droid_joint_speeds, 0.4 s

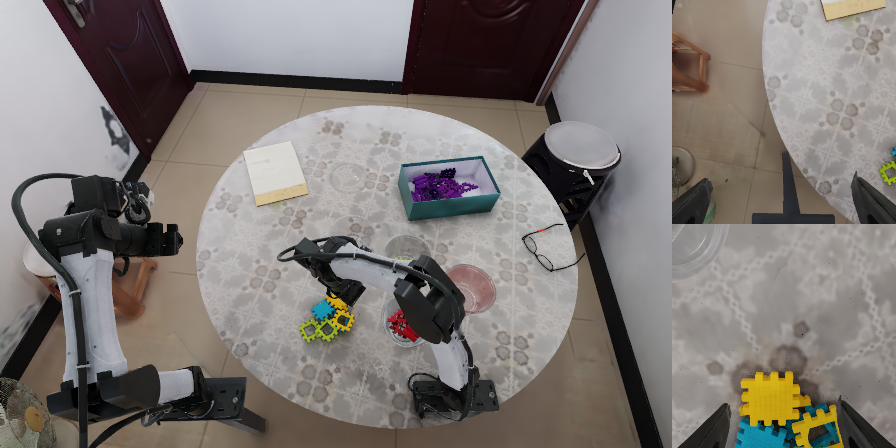R joints 51 116 86 -64 15 93, 266 -53 61, 17 -20 -97, -67 -74 3, 70. L joints 13 77 99 -85 7 10, 271 356 319, 47 -1 -88, 3 -100 3, 92. Camera -136 -34 980, 56 0 -83, -2 -100 -2

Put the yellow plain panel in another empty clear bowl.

[0.00, 0.00, 0.00, 0.00, 0.00, 0.00, 0.23, 0.00, 0.00, 0.00, 0.00, 0.00, 0.00, 0.00]
